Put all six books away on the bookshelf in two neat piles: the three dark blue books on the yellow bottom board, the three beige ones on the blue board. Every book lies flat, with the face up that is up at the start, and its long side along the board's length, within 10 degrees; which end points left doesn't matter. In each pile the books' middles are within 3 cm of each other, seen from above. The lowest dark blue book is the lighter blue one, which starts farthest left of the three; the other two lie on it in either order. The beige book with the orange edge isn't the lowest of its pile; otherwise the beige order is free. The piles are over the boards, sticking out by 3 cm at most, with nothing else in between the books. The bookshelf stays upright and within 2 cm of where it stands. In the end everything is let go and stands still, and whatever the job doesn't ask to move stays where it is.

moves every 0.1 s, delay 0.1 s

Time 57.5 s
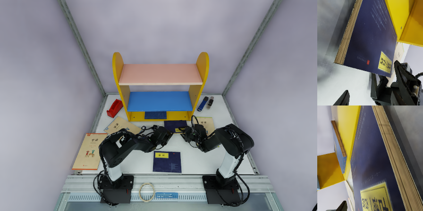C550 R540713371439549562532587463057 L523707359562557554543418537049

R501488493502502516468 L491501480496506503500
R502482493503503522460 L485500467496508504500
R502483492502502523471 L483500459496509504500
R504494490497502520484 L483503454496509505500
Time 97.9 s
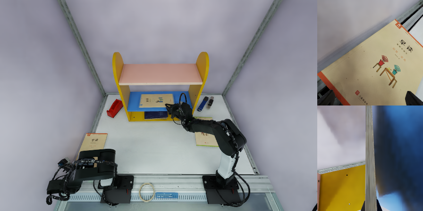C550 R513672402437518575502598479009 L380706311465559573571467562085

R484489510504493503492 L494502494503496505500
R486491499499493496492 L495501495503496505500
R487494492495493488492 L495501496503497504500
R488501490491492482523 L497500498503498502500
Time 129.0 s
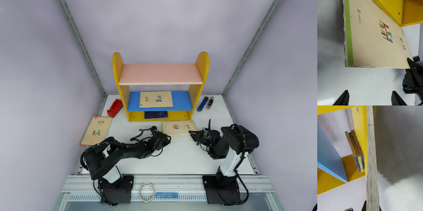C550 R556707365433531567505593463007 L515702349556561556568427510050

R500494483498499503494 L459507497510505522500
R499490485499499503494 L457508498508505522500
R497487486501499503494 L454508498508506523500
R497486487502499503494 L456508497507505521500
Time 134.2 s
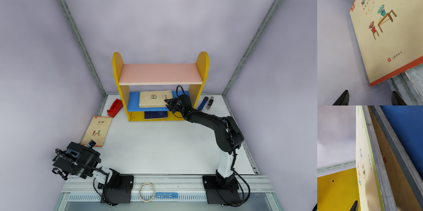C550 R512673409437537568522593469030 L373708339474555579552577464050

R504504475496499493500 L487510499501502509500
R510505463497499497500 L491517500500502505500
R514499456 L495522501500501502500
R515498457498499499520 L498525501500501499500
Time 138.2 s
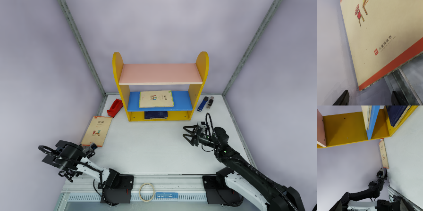C550 R536665344415518549511598483070 L369719341469551580542583464050

R500497500 L501504499499500497500
R500498500 L502504500499500497500
L501504500499500497500
L501504499499500497500
L501504499499500497500
L500503505499500497500
L499503511498501497500
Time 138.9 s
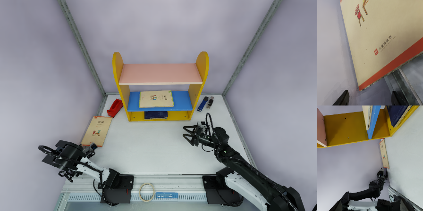C550 R536664343414518549511598483070 L369719341469551580542583464050

L498503516497500496500
L500500500500500500500
L500500500
L505500495
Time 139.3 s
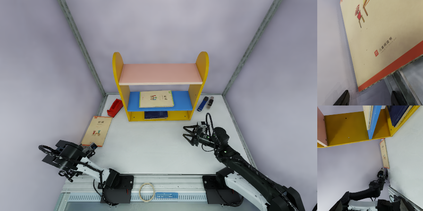C550 R536664343414518549511598483070 L369719341470551580543582464049

L505499494
L507500490
L508496490500501502500
L509492489499502503500
L509491491499503505500
L507490493499503508500
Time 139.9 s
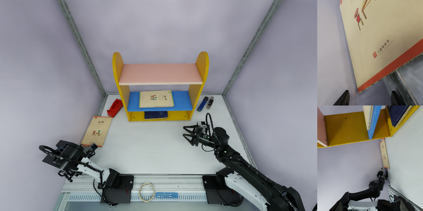C550 R536664343414518549511598483070 L370718341472552581543582462049

L503495496499503510500
L502498498499502510500
L501500499499502510500
L499500501499501510500
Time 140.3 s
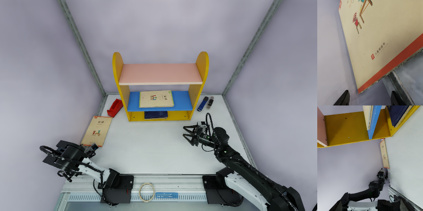C550 R536664343414518549511598483070 L371718341473552581540583461049

L498500503499501510500
L497500503498500509500
L498499503498500508500
L498499503498499508500
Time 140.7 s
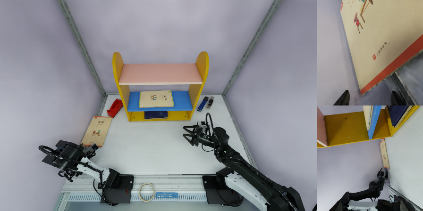C550 R536664343414518549511598483070 L370718341472550582537584461049

L498499503498499507500
L498499502498499507500
L499499501498499506500
L499499501498499506500
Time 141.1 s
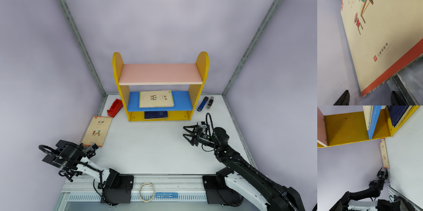C550 R536664343414518549511598483070 L370718342472549582536585461049

L499499501498499506500
L499499501498499506500
L499499500498499506500
L501499498499499504500
L502499497499499503500
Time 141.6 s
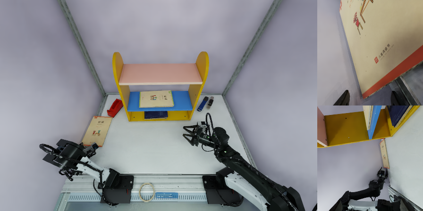C550 R536664343414518549511598483070 L369718343471550582534585460049

L502499497
L502500497
L502500497
L502500497
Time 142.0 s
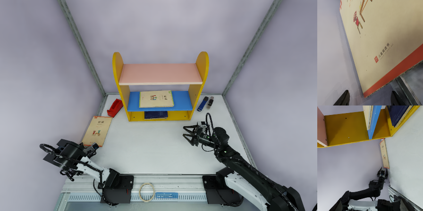C550 R536664343414518549511598483070 L369718343469549581532586460049

L502500498
L501500498
hold
hold
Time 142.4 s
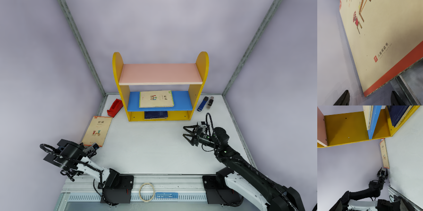C550 R536664343414518549511598484070 L369718342469549581531586459049

L502500500
L501500503
L499500507501499499500
L497500510
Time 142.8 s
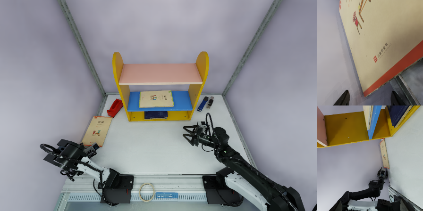C550 R536664343414518549511598484070 L370718342469550581531586459049

L496500514
L496501517
L495501518
L494501516
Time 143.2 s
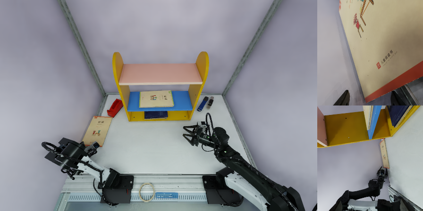C550 R536664343414518549511598484070 L369718345468550580532585459049

L495501515
L496501512
L498502511
L500502509503501499491
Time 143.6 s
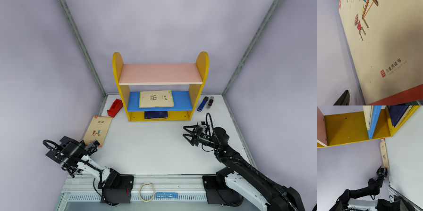C550 R536664343414518549511598484070 L369718347468551580533585459049

L502501508504502499491
L501496507505503501489
L501490507506504502493
L500489508506504503500
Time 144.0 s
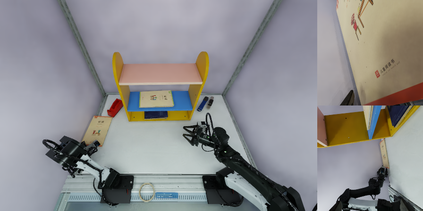C550 R536664343414518549511598484070 L369720347468552579534584459036

L499488508507504503500
L499488508507504503500
L499488508507504503500
L499488509506504503500
L500488509506504503500
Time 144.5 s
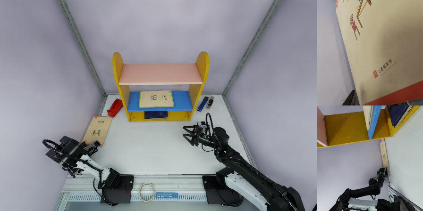C550 R536664343414518549511598484070 L370720347468552580534584459034

L499489508506504503500
L497489507506503503500
L496490506504502503500
L495491504503500503500
